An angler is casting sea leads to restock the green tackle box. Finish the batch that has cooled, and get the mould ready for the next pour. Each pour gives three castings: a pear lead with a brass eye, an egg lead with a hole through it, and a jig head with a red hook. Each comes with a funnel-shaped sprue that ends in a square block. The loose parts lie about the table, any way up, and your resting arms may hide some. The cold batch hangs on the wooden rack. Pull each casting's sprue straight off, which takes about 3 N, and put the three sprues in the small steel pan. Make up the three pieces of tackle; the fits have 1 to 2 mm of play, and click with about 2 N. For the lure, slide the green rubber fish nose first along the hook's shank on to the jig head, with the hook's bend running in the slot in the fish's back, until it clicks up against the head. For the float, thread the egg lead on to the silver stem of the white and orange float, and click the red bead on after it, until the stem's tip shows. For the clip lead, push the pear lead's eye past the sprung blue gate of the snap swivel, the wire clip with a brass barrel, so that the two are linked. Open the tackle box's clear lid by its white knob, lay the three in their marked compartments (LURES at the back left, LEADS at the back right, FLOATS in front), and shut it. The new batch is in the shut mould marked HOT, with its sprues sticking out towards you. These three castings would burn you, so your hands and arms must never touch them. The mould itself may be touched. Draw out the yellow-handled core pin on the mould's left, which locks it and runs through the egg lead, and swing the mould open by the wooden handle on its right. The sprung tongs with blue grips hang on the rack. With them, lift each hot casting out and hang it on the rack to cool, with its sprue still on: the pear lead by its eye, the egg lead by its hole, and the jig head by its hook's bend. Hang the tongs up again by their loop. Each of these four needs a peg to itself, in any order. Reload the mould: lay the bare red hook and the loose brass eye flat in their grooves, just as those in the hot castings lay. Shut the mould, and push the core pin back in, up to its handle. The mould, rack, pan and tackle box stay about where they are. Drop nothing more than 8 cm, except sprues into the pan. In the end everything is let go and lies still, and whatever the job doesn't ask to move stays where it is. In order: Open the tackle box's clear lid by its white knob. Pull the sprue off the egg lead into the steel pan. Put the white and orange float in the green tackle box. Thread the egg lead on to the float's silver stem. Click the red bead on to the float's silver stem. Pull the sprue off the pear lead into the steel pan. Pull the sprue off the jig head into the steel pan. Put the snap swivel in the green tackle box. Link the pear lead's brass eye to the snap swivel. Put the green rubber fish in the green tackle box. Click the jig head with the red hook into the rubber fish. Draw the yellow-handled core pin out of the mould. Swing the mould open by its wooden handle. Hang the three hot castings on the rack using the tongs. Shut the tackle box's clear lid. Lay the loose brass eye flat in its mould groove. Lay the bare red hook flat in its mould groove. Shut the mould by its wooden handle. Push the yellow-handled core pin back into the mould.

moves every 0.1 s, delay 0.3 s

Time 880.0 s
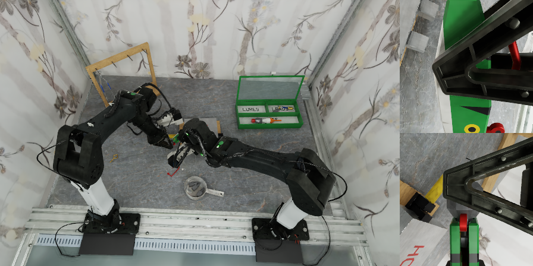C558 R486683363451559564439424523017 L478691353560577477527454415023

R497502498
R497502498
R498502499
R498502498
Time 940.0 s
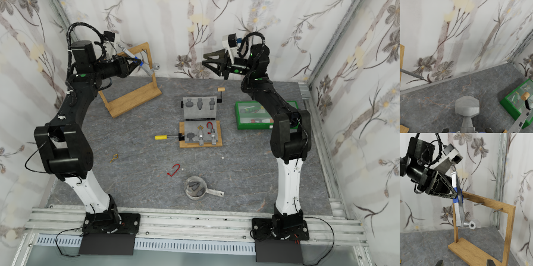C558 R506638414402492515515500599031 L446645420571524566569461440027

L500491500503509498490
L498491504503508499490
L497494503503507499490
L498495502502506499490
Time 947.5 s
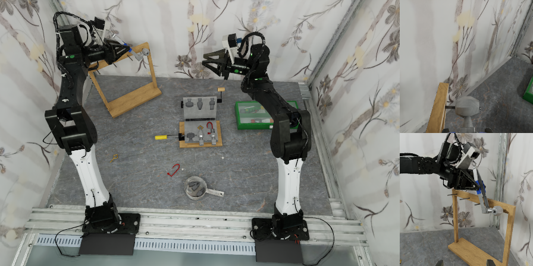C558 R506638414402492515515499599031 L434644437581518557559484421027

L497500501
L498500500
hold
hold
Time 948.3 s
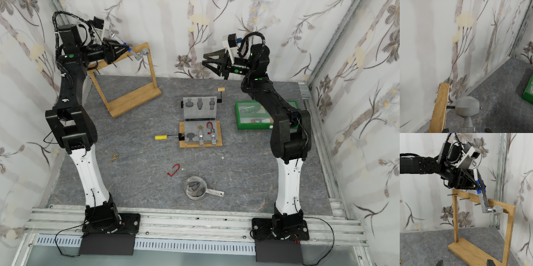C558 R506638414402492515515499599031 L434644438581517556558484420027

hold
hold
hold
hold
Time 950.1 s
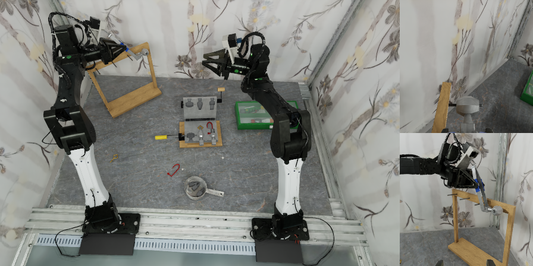C558 R506638414402492515515499599031 L431643437582515555557484420027

L506482491
L506484492501501499490
L505484492
L505484493501500500477
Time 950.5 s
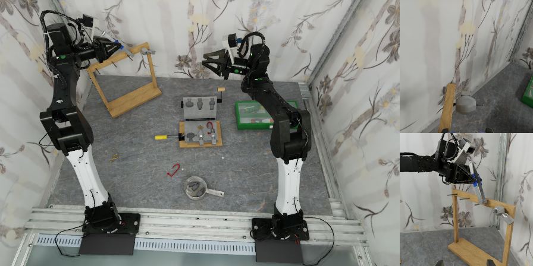C558 R506638414402492515515499599031 L428640436581513557558484420027

L504488495501500500479
L503495498500500500480
L501502500499500499480
L500505502498500499480
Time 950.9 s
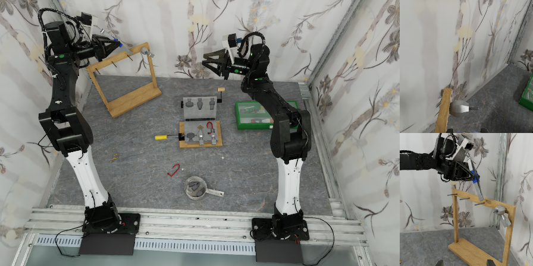C558 R506638414402492515515499599031 L428636434581512557558485420021

L500505502
L500502502
L500502502
L499502502
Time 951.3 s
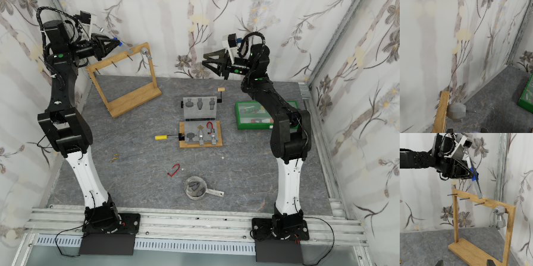C558 R506638414402492515515499599031 L428635434581512557558484420021

L499502501
L499502501
L500502501
L500502501
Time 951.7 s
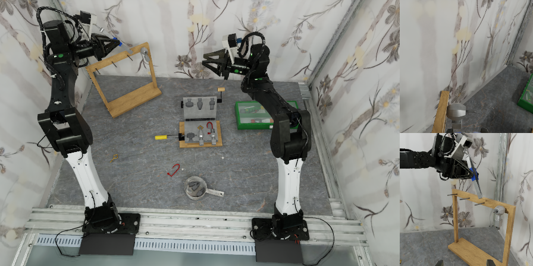C558 R506638414402492515515499599031 L428635433581512557558484420021

L500502502
L499503502
L499504502
L499505502
L500506502
L500506502
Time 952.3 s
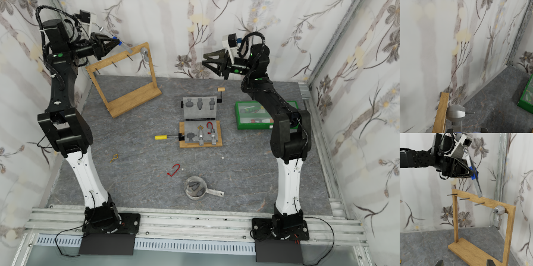C558 R506638414402492515515499599031 L428634433581512557558485420021

L499505501
L500503501
L500502500
L500502500
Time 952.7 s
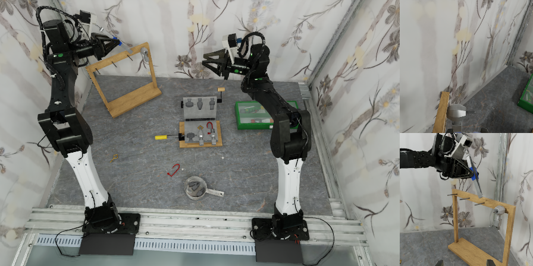C558 R506638414402492515515499599031 L428634434581512557558484420021

L509502489
L519503478
L521497476
L527481472504497504490
L528478471505494505490
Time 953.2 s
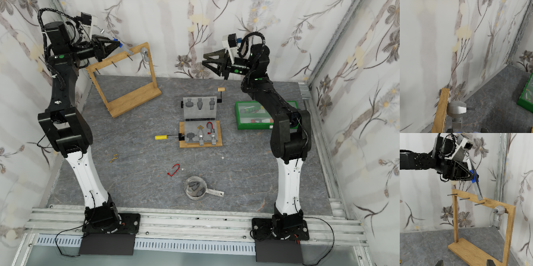C558 R506638414402492515515499599031 L429639433582513556558481421021

L526483473504492506490
L529489476503490507490
L530494480501488508490
L530501480499486508490
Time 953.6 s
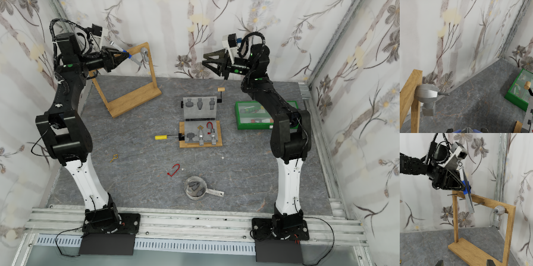C558 R506638414402492515515499599031 L438643425581517556558476422021

L518495487501488506490
L516495487500487506490
L518497487499486506490
L524502482497485507490
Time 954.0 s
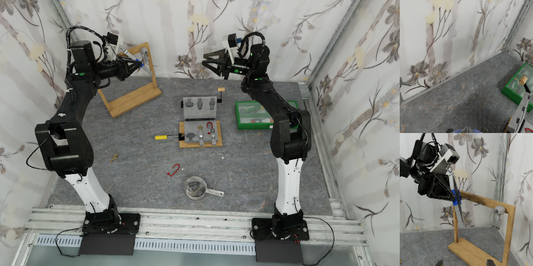C558 R506638414402492515515499599031 L450647417577525559564476427021

L519495485499489505490
L517496485499488505490
L515500485498485505490
L521506481495484506490
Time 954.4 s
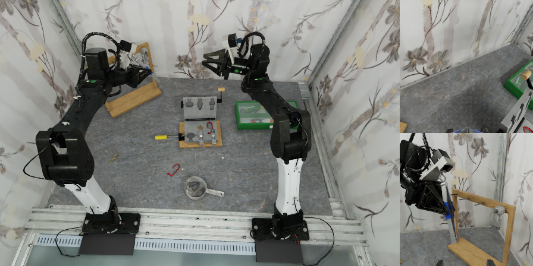C558 R506638414402492515515499599031 L458651412570533564571476434021

L517499485498488504490
L514498487498486504490
L512501486497484504490
L518505482495483505490
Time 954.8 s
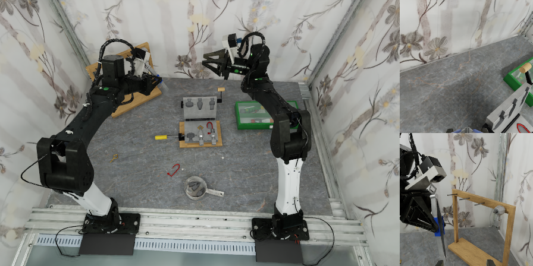C558 R506638414402492515515499599031 L468656406563541566577476441021

L514500485498487504490
L511500486498486504490
L510502486497484504490
L517505482496483505490
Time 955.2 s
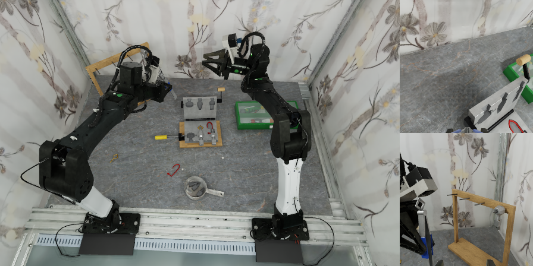C558 R506638414402492515515499599031 L477661400555548568583477449021

L513500485498487503490
L510501487497485503490
L508503489496483504490
L516507486495482505490
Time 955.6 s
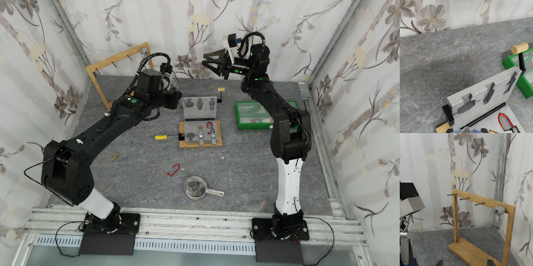C558 R506638414402492515515499599031 L486665394547556569588479457021

L514502490497486503490
L512504491497485504490
L511505491496483504490
L519506488496482505490
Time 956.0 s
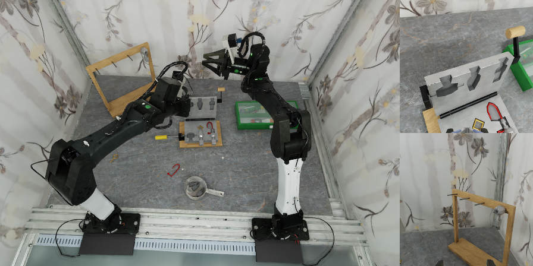C558 R506638414402492515515499599031 L494670388538562568592481466021

L514504490497486504490
L511506490497485504490
L510506490496483505490
L516506488496483505490
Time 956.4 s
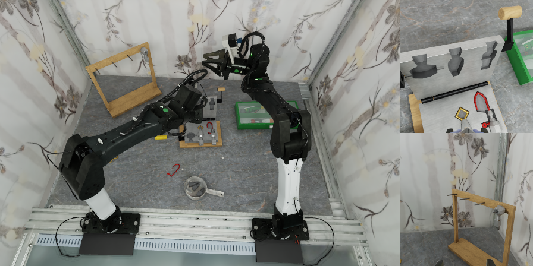C558 R506638414402492515515499599031 L503674382529569567596483476021

L513505488497486505490
L506505489497487505490
L500502493498487505490
L500500495500488505490
